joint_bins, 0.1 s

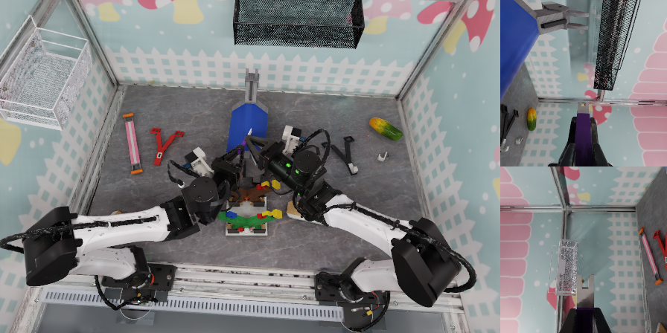R joints 43 77 41 37 -7 90, 305 5 281, 65 76 1, 1 0 -100, 12. L joints -62 71 37 35 -40 -90, 273 29 280, 93 -37 0, 1 1 100, 12. Camera -145 -12 944, 49 2 -87, 6 -100 1

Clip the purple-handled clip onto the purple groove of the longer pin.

128 128 128 129 127 128 75 128 128 128 128 128 128 0
